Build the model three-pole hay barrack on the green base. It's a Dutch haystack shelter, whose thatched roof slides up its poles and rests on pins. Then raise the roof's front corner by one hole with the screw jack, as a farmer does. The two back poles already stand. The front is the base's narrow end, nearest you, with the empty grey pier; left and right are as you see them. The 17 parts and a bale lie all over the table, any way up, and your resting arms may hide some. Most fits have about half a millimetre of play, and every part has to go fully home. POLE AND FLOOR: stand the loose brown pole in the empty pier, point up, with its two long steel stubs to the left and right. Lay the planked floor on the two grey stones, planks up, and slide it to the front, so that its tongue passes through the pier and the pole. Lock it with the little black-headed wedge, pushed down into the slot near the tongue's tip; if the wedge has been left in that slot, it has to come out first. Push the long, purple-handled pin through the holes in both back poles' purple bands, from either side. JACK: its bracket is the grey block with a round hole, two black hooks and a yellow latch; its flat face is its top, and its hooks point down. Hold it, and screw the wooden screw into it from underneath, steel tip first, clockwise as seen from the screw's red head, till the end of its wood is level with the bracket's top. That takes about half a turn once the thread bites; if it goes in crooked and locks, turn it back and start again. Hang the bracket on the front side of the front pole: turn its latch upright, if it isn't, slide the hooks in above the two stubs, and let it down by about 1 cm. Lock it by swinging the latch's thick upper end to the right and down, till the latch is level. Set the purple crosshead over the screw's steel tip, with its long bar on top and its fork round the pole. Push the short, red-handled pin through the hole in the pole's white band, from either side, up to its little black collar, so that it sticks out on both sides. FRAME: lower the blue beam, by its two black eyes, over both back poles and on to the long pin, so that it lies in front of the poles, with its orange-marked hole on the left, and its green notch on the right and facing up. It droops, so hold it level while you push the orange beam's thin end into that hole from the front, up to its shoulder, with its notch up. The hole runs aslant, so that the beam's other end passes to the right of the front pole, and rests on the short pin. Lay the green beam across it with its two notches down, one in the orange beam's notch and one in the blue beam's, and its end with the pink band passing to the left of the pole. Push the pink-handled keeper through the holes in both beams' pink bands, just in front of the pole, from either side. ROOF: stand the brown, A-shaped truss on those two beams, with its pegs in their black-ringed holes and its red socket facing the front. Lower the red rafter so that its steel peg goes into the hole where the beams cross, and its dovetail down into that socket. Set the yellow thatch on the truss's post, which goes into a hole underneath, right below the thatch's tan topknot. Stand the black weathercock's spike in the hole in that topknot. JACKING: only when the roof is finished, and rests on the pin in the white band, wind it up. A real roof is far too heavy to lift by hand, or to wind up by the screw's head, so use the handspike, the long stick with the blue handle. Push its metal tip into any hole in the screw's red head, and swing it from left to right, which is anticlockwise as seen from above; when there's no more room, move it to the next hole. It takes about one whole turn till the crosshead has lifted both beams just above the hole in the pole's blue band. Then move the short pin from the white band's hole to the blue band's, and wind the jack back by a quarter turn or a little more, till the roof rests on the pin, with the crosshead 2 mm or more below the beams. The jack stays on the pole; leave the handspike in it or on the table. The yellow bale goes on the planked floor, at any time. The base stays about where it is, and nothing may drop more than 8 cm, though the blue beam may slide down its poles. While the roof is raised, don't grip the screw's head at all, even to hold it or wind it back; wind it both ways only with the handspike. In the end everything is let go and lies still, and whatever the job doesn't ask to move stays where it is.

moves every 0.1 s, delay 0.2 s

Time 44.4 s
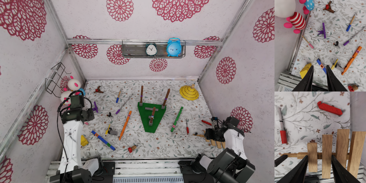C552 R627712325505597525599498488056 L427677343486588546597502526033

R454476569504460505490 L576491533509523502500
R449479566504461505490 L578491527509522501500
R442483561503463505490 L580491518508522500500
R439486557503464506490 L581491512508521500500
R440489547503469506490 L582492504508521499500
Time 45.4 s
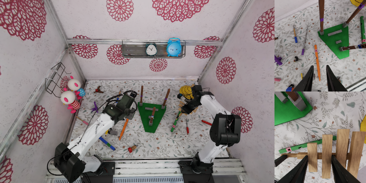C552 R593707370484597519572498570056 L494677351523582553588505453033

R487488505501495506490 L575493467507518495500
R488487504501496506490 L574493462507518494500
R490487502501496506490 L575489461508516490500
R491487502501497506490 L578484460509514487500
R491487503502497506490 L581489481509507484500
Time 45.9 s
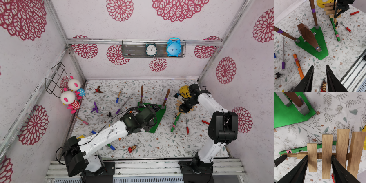C552 R590708371484597518569498573056 L525678334542578546569506428033

R491487503502497506490 L583495502509500482500
R492489502501497505490 L573508534508491482500
R494492500501498503490 L563516553508485483500
R497496499 L548519557507484486500
R499499498 L538519557506485487500
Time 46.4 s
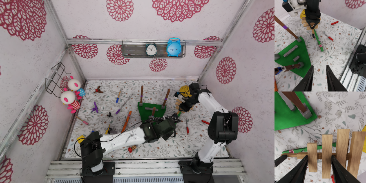C552 R589705372480596519567500574056 L554682328555569546562503422033

L527510544505488489500
L521504533505491490500
L515499522504494493500
L512499517503496495500
L508499513503497496500
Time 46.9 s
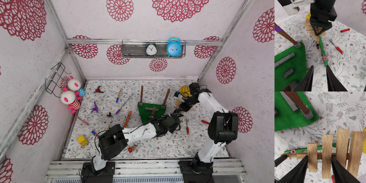C552 R588705372478596518566501575056 L564694344553563556572501431033

L506500511502497497500
L504499509502497497500
L503500508502497498500
L503500508502497498500
L503501507501497499500
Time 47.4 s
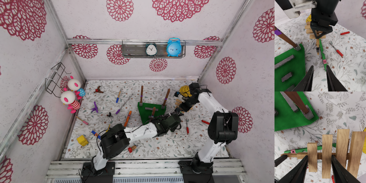C552 R588705372478596518566501575056 L566693345554561557573500431033

L503501506
L502499505
L501498503
L500498501
hold
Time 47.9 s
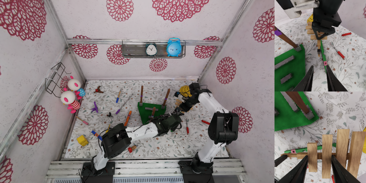C552 R588705372478596518566501575056 L566694347553560559574500433032

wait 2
L508505507501501499500
L516510515501501498500
L519515519
L516518517
L511515511499502501500
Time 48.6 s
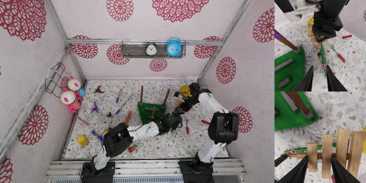C552 R588705372478596519566501575056 L569695351554559561575499434032

L510511508
L509507505
L507508504500502501500
L505507501
L504505499
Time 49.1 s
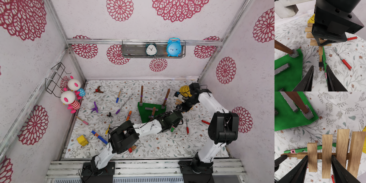C552 R588705372479596519567500575056 L573700356553559561576498435032

L502503498
L502502498
L501503498
L501503498
L501503498
L501503498
L501503498
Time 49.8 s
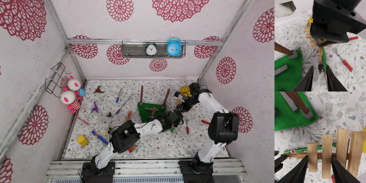C552 R588705372479596519567500575056 L573701357553559561576499435032

L501502499
hold
hold
hold
L500499500500500500467
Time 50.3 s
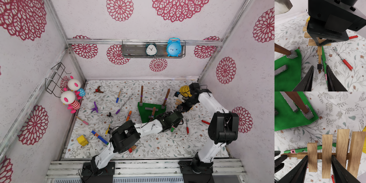C552 R588705372479596519567500575056 L574702356553559560575499434032

L500499500500500500467
L500499500500500500488
L499500500500500500491
L499500500500500500491
L499500500500500500491
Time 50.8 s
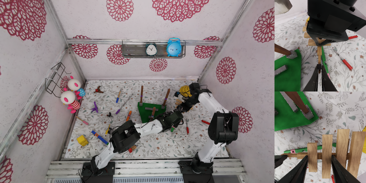C552 R588705372479596519567500575056 L574702356554559560575499434010

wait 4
L498499499499500501491
L496497498499500502491
L496494498
L496491498
L496486498
L497480499
L499475500500500499491
L500472501501500498491
L500475500501500497491
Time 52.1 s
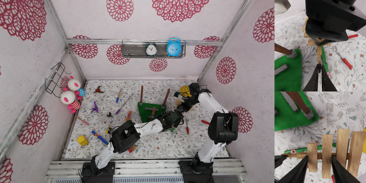C552 R588705372478596518566501575056 L574701356552561559575500434010

L500477500502500497491
L499478500502500497491
L499478500502500497491
L499478500501500497491
L499478500501500497491
L500479500501500497491
L500481500502499497491
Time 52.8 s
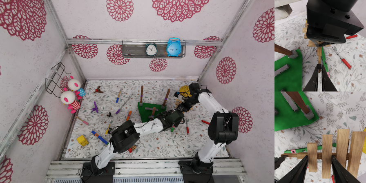C552 R588705372479596518566501575056 L574700356552562559575500433010

L501488501
L500497500
L500504501
L499506500
L499505500
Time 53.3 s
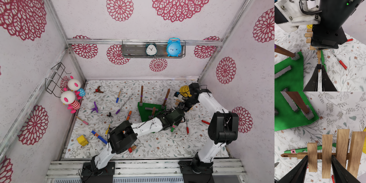C552 R588705372479596518566501575056 L574693356555559560574499433010

L499506500
L499506500
L500505499
L500505499
L500506499
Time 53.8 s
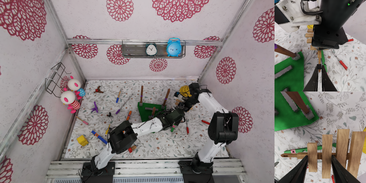C552 R588705372479596518566500575056 L574693356554559560575499434010

L500505499
R489482495497510508490 L486495490498496498491
R478464490493520516490 L472484481498491495491
R470438490496524521490 L453472467498489493491
R466418491500524523490 L444456458499489490491
R463405489503523524490 L435466453498490491491
R462408482502521525490 L430475458499488490491
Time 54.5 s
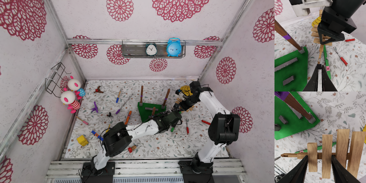C552 R584696371472594519577510563056 L564690350551558564580497440010

R467417480503516522490 L425496474499483493491
R472422483506511519490 L424511488500480495491
R463427496516498510490 L429529507500475499491
R452431507524487503490 L433541519500473503491
R434449518527476496490 L438543524500474505491
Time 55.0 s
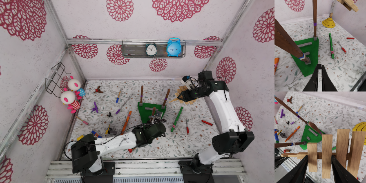C552 R573660369458582539585520549056 L535685335543556571588490454010

R426464529529472491490 L440541523500476506491
R423483533530469486490 L455530515501482505491
R422496533530468482490 L467521510501487503491
R438517537525472479490 L479515506501492503491
R453531544521475478490 L482515504500494503491
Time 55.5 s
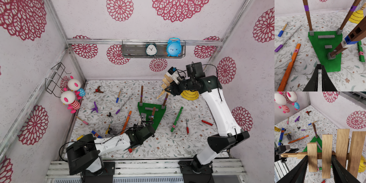C552 R545643372446570547563497577056 L513700341518559579598497479010

R483550552512486479490 L487512503500496503491
R504563557505495480490 L490510502499497503491
R514573545497497482490 L493508502499498502491
R516577535492497484490 L493508502500498502491
R509580516488492486490 L493508501500498503491
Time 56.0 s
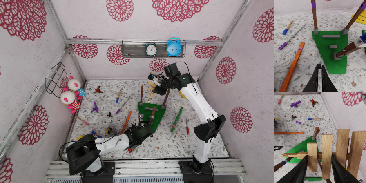C552 R532662385453578541537475589056 L509702342514559580599498484010

R502584500484488486490 L493508501499498503491
R497585490482486488490 L494507501499498503491
R494587486482485489490 L495505500
R494580485484488492490 L496503499
R493571483487491494490 L497502499
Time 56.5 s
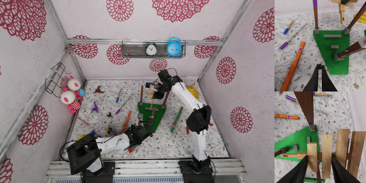C552 R535691389465591524526485595056 L508703342513559580599499485010

R494554485491494496490 L498502499
R494540488494496499490
R496530490496497499490
R498527488495497499490
R498519491496498500490
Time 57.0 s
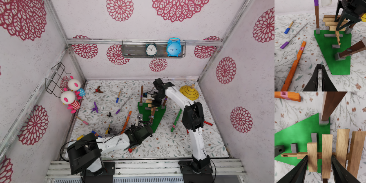C552 R535712383471595508518497598056 L507704342511560580599500486010

R497513494497498500490
R496509496
R496508496
R497508496
R496508495
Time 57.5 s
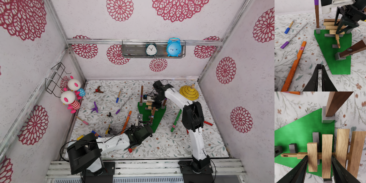C552 R536716381472596506517499599056 L507704342511560579599501486010

R497508495
R497508496
R499508497
R500506498
R501503499
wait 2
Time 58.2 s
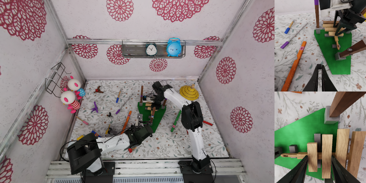C552 R535718380472596504516501599056 L507704342511560579599501486010

hold
R499498499501500500490
R497497498
R497499497500499500490
R496500497
R495502499
R494503502
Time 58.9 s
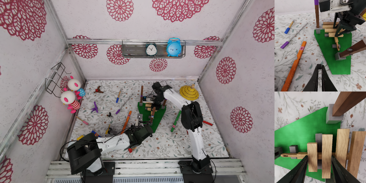C552 R535719379472596503515502599056 L507704342511560579599501486010

R494502498502501500490
R494502495
R495502491
R495501488501501500490
R496502484
R498502481499500498490
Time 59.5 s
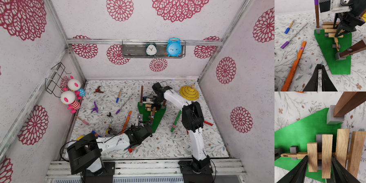C552 R534719379471596504515500599056 L507704342511560579599501486010

R499502485
R500502489499500497490
R501502493
R501502493499500497490
R501502493499500497490
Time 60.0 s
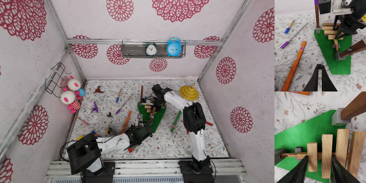C552 R533719376469595505515500599056 L507704342511560579599501486010

R501502493499500497490
R501502493499500497490
R501502494499500497490
R502502494
R502502495
R502502495
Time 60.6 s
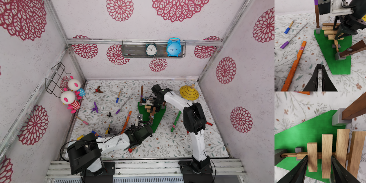C552 R533719375471595506514498599056 L507704342511560579599501486010

R502502496
R501502496
R501502496
R501502496
R501502496
R501502496
R501502496
R501502496
R501502496
R501502496
R501502497
R501502497
R501502497
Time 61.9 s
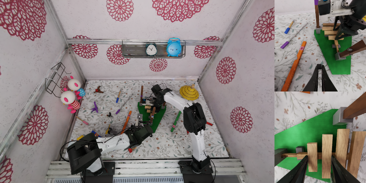C552 R533719375472596506515498599056 L507704342511560579599501486010

R503503498496499499490
R505504500495498499490
R505503505495498499490
R506502510496499499490
R504499516499499501490
R503496520500500503490
R501496518501501504490
R501497517501501505490
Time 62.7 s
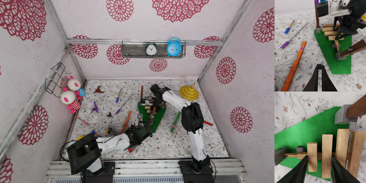C552 R534719375476597502513501599056 L507704342511560579599501486010

R500497516501503506490
R500497516501503507490
R500497516501503507490
R500497516501503506490
R500497515501503506490
R500497515501503507490
R500497515501503507490
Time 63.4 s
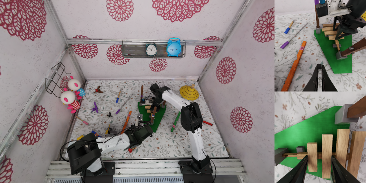C552 R534719375477597501512501599056 L507704342511560579599501486010

R500497515501503507490
R499497514501503506490
R499497513501503506490
R499497513501504506490
R499497512501504506490
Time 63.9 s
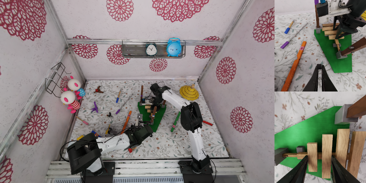C552 R534719376477597501511501599056 L507704342511560579599501486010

R499497511501503505490
R499497510502503504490
R499497510501503504490
R499497509501503504490
R499497508501503503490
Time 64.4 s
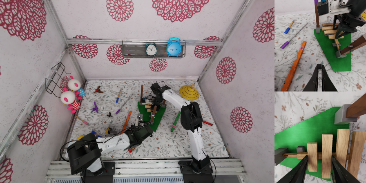C552 R534719377475597501511502599056 L507704342511560579599501486010

R499497507501503503490
R499497506501503502490
R499497506501502502490
R499497506501503502490
R499497506501503502490
R499497506501502502490
R499497506501502502490
R499497506501502502490
R499497505501502502490
R499497504501502502490
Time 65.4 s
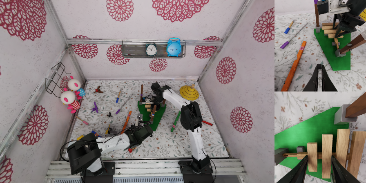C552 R534719378474596501512502599056 L507704342511560579599501486010

R499497503
R499497503
R499497503
R499497504
R499497503
R499497503
R500497502
R500497502
R500497501
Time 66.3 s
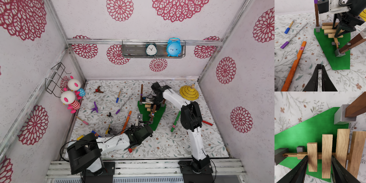C552 R534719378473596501513502599056 L507704342511560579599501486010

R500497501
R500498500
R500498500
R499498501502500501490
R497499502503499501490
R497499500503499501490
R497500497
R497500495
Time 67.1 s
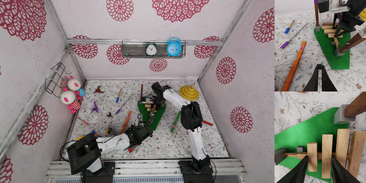C552 R534719379472596502514502599056 L507704342511560579599501486010

R496500492
R496500490502499498490
R495500488502499497490
R494501484501497496490
R495501481501495496490
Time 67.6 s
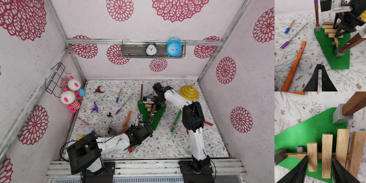C552 R534719379468595503517502599056 L507704342511560579599501486010

R494501483501494495490
R494501484501494495490
R493501485501493495490
R493501485501493495490
R493501485501493495490
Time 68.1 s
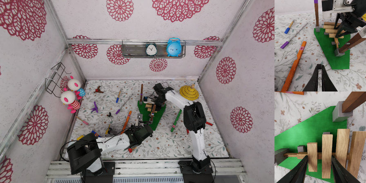C552 R535719378468595504519502598056 L507704342511560579599501486010

R493501485501493495490
R494501487501493495490
R496501490501494496490
R498501494500496497490
R500501498
R501500502
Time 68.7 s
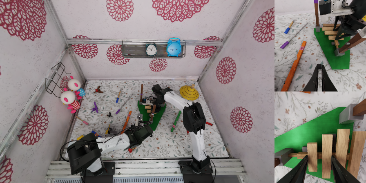C552 R533719374471596503515501599056 L507704342511560579599501486010

R502500503
R502500503
R502500503
R502500503
R502500503
R502500504
R502500505
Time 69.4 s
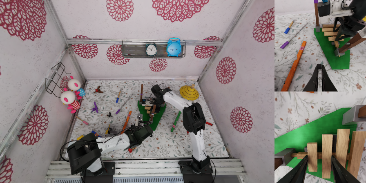C552 R533719373472596502513502599056 L507704342511560579599501486010

R502500505
R502500505
R501500504
R499500502502501501490
R498500500503501501490
R498501496
R499501493
R500501491
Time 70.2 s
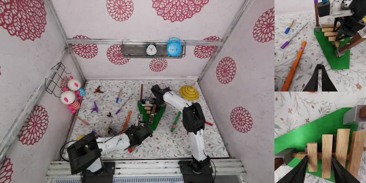C552 R533719373472596502513502599056 L507704342511560579599501486010

R499502488
R499502487
R498503486
R498503485
R498502485499500499490
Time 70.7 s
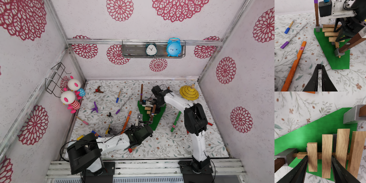C552 R533719372471595504515500599056 L507704342511560579599501486010

R499503483498499498490
R500503482498499498490
R500503483
R500503485
R500502489
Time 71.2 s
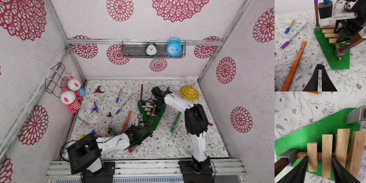C552 R533719369471596504514500599056 L507704342511560579599501486010

R501502489
R501502489
R501502489
R500503489
R501503489497499498490
R501504490497499498490
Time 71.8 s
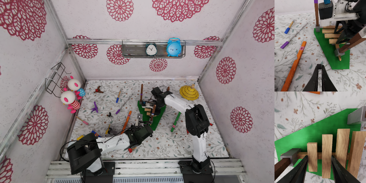C552 R533718369470595506514499599056 L507704342511560579599501486010

R501504490496499499490
R501504490496499499490
R501504490496499499490
R501504490496499499490
R502505491495498498490
R502506492494498497490
R501505496494498498490
R500505500495499498490
R500505500495499499490
R500504500496499500490
